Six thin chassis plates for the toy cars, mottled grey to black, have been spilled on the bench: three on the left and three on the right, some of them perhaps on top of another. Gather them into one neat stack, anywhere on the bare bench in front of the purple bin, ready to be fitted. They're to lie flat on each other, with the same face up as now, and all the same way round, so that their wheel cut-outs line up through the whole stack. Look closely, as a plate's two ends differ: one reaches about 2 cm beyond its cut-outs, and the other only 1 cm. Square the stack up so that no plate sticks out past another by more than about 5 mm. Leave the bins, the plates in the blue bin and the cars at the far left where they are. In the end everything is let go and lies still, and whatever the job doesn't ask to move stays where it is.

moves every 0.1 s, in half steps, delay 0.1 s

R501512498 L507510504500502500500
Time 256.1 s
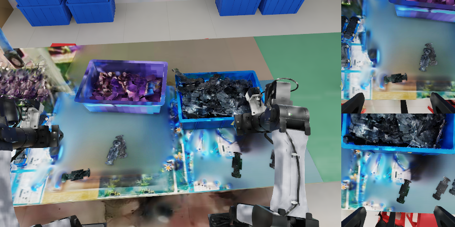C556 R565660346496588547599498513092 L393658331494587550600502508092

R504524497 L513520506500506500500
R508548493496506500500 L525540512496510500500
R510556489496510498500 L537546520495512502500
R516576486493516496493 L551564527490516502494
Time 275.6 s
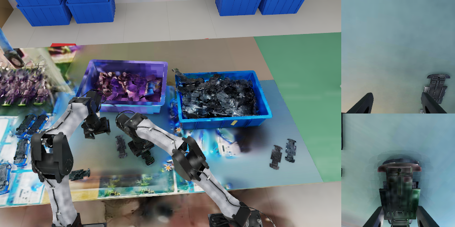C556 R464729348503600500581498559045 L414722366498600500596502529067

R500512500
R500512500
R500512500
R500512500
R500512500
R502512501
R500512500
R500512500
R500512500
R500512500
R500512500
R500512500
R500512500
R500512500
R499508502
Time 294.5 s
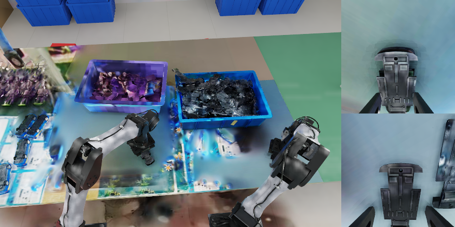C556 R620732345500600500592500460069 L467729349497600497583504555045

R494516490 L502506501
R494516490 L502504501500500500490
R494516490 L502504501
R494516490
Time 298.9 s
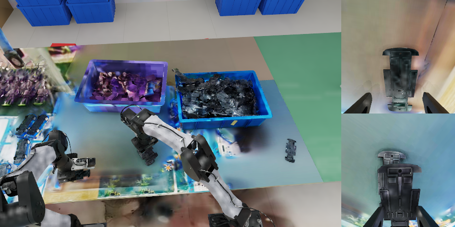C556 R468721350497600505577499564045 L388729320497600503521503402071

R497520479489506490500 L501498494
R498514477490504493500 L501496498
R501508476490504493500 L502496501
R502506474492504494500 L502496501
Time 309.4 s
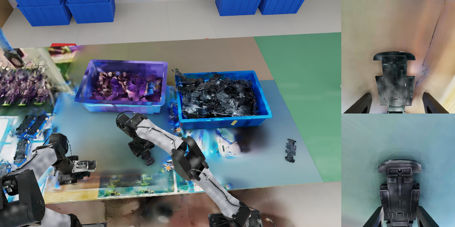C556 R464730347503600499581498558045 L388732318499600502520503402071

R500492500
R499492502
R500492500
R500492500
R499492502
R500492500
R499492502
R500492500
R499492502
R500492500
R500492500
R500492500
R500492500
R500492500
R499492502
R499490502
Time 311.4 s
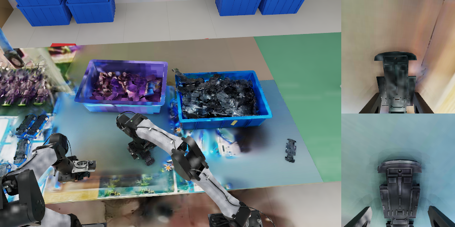C556 R465730347503600499581498558077 L388732318499600502521502402045

R496474503504498504500 L499502502500500500493
R493458505507498508500 L499502502500500500493
R488432510511500514500 L496486513508500502490
R484408510514500518500 L495470524516500503490
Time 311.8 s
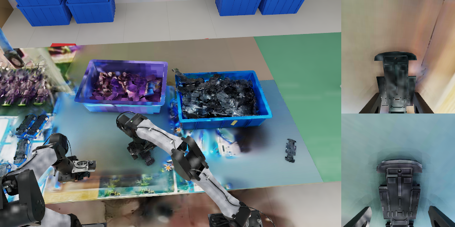C556 R465730347503600499581498558078 L388732318499600502521502402045

R501394498514498518500 L490444538528500507490
R520392483511498514500 L486418551538500510490
R567408468508500511500 L498402548533506510490
R598426464507502508500 L514400540523510507490
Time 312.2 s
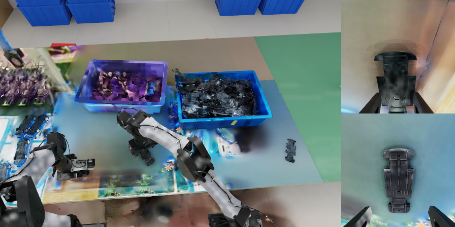C556 R467720345499600502581500558078 L387728321497599511520512403045

R631446469505502507500 L557412535510498503490
R642452488508504511500 L598428524500484500490
R651462501510508512500 L631444520492442498490
R652468504511508510500 L635456520489402499490
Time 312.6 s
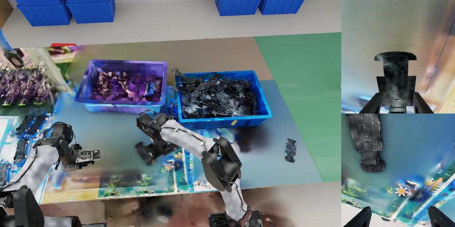C556 R494713337501600500584499554078 L402716330497598519520519404045

R651474505512512508500 L634474522486370497490
R653480506510516507500 L631486520485352499490
R657484506509522504500 L630492522486340497490
R659488507507528504500 L639494526490332497490
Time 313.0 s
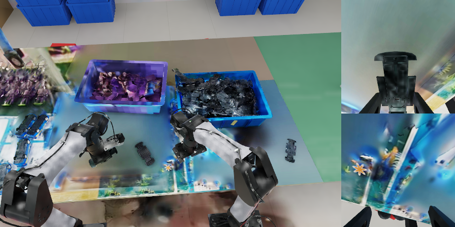C556 R519712336500600501590500544078 L425714334495599510561511422045

R659490507507534504496 L642502528493322496490
R662492506505538503500 L649510529494314495490
R663494509504542500500 L631520524495318493490
R663496509504544500500 L616528524497324492490
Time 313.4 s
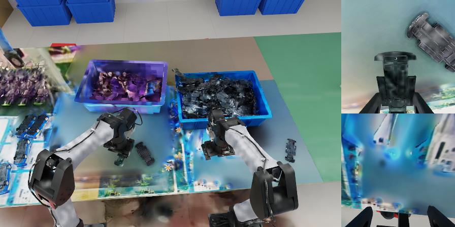C556 R547712336500600502598499519075 L448716341493600502597507479045

R662500511504544500500 L583530517496352494490
R663502509504542500500 L556528514499384497490
R664506516503538499500 L530516515501426498490
R664510525501534498500 L521506521505458498490
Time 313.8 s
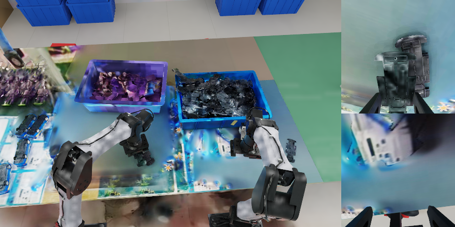C556 R578713336501600501599499484075 L462723343496600495589506546045

R668510538503528499495 L516496521507478499490
R673506543506524496495 L513494520507490499490
R674508546506518496500 L510492516507494499490
R672512545504512496500 L510492516506498501490
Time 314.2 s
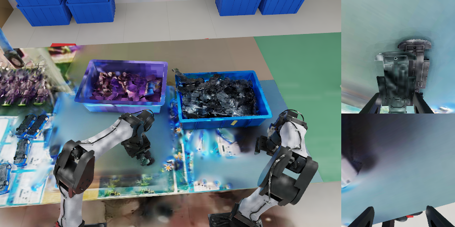C556 R605716340500600500593500464070 L463724345497600495584505554045

R668520549502504496500 L508492515506500501490
R663528549501500498500 L509492513506500501490
R631532542498494499500 L507492512
R598536533495490502500 L507492512506500501490
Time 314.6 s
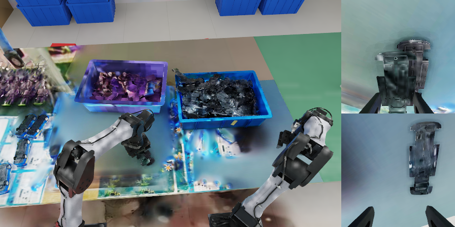C556 R633722350504600503591498458070 L463724345497600495584505554045

R553536519491486505500 L507492512506500501490
R530534512491486505500 L507494512506500501490
R511530501493490505500 L507492512
R503524495493492505500 L507492512
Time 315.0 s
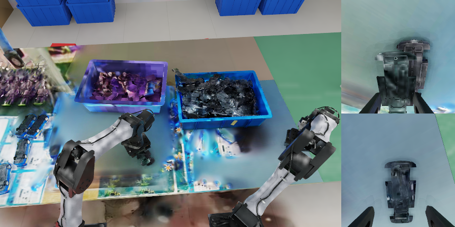C556 R640727355503600503593498462070 L463724345497600495584505554045

R503514495494494504500 L505492512
R503510495494496504500 L505492512
R504508496495498502500 L505492512
R504506496 L505492512
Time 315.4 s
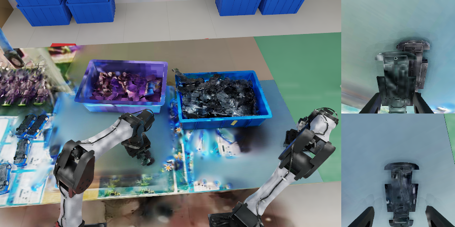C556 R640728354502600502593498464070 L463724345497600495584505555045

R504506496 L505492512
R503506495 L507492512
R503506495 L505496509
R503504495 L500500504
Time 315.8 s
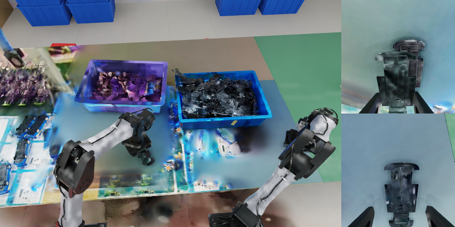C556 R640728354502600502593498464070 L464723346498600497584503554045

R503504495 L496502503
R503504495 L496502503
R503506495 L496502503
R503506495 L496502503
R502504496 L496502503
R502504496 L496502503
R502504496 L496502503
R503504495
R502504496
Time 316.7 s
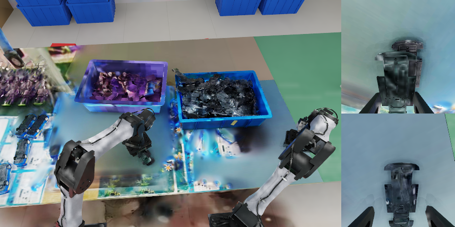C556 R640729355502600502593498464070 L464723346498600497584503554045

R503504495
R501502494
R501502494
R501502494
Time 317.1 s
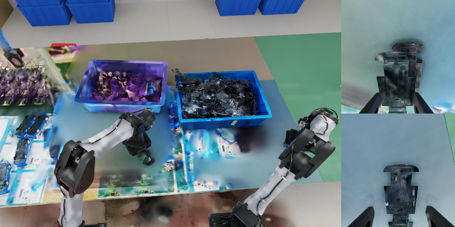C556 R641729355502600502593498464070 L464723346497600498584504554045

R501502494
R501502494
R499502493
R499502493
R500506491 L509506504
R500508491 L516512508
R502512492 L520520510
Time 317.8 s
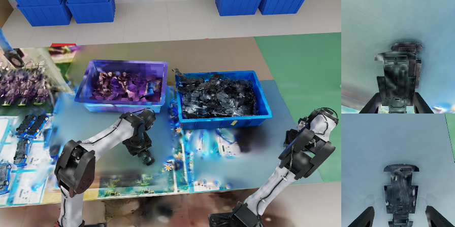C556 R640729355502600501593498464070 L465723347497600498584503554045

R502516492 L518524509500498500490
R502522492 L513522509
R502524492 L507518508
R502528492496500503500 L505512507
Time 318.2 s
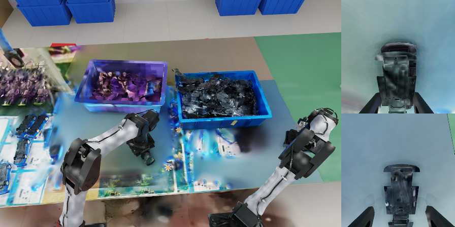C556 R640729355502600501593499464070 L467727348497600497584504555045

R502532492 L502508505
R502534492 L501508503
R502530492496500503500 L500508500
R503524495 L498506499
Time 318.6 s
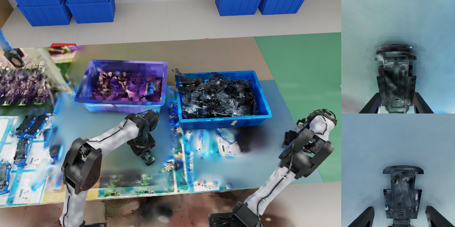C556 R640732354500600499594500465070 L468728349498600498584503555045

R504520496 L496506498
R504518496 L496506498
R504518496 L496506498
R504518496 L496506498
R504518496 L496506498
R504518496 L497506496
R504518496 L497506496
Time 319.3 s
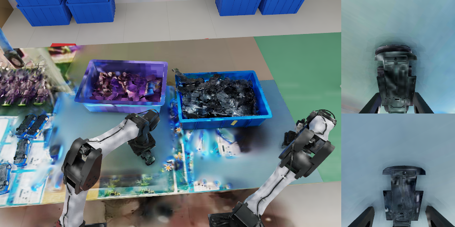C556 R640732354500600499594500465070 L468728349498600499584503555045

R504518496 L496506496
R504518496 L496506496
R504518496 L496506496
R504518496 L496506496
R504518496 L496506496
R504518496 L496506496
R504518496 L496506496
R504518496 L496504496
R504518496 L496504496
R504518496 L497504496
R504518496 L497504496
R504518496 L496502498
R504518496 L497502496
R504518496 L497502496
R504518496 L497502496
R504518496 L497502496
R504518496 L497502496
R504518496
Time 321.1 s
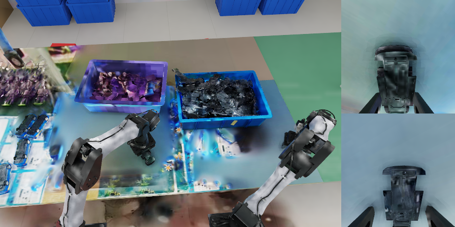C556 R640732354500600499594500465070 L468728349497600498584503555045

R504518496
R504518496
R504518496
R504518496500500500468 L500500500500498500534
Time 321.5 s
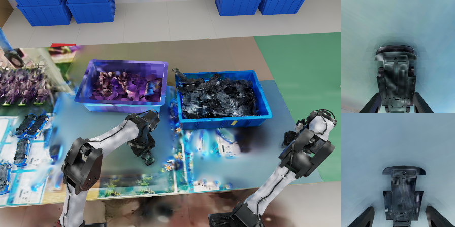C556 R640732354500600499594500465070 L467728348497600498583503555045

R504516496500500500468 L500500500500498500534
R500516496499500502483 L500498500500500500522
R497516496499500502494
R497516496499500502494 L502482505504500497500
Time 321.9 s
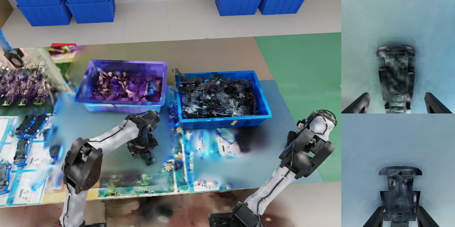C556 R641732354501600499593499465045 L467728348497600498583503555077

R497516496499500502494 L505466509507500495500
R502500501503500499504 L509442513513500491500
R505484503506500496500 L513418520520500487500
R510460507511500492500 L503396517520498487500
R513436513515500487500 L493380514517496488500
R498418499513500487500 L454380502513492491500
R485400486513500487500 L418392486506488496500
